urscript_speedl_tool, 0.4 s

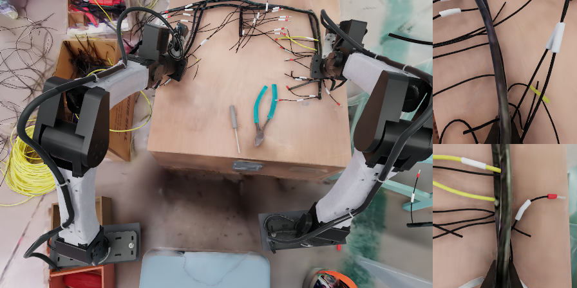R 352 713 459, 12 86 49, 99 -10 -6, 10. L -90 717 476, 33 75 58, 87 -1 -49, 7. Camera 731, 3 96 28, 100 -3 0

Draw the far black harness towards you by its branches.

speedl(in_tool([-0.131, 0.004, -0.070, -0.02, 0.00, 0.01]), a=5) # right
rq_move(255) # right
speedl(in_tool([-0.092, 0.063, -0.080, -0.03, 0.01, 0.03]), a=5) # left
rq_move(255) # left
